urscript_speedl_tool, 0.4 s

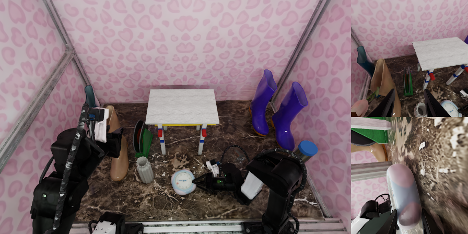R 79 868 315, -90 40 19, 39 92 -8, 34. L -205 476 345, 18 34 92, 98 0 -19, 44. Camera 892, -2 77 64, 100 2 0

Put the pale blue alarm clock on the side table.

speedl(in_tool([-0.005, -0.024, -0.016, -0.07, -0.01, 0.03]), a=5) # right
rq_move(255) # right
speedl(in_tool([0.000, 0.000, 0.000, 0.00, 0.00, 0.00]), a=5) # left
rq_move(135) # left
